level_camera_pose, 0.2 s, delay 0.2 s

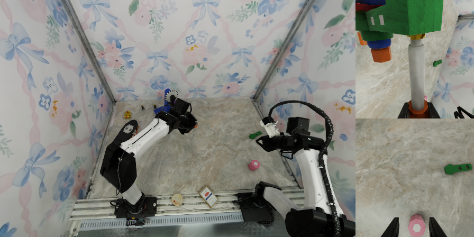R 423 644 371, -17 82 55, 95 0 30, 33. L 93 637 462, 60 70 39, 61 -71 36, 19. Camera 859, 1 78 62, 100 -1 0
R606661343483582555595500530033 L523659366560570539561429536019

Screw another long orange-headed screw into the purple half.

R606661343483582555595500530034 L523659366558571539561430537015
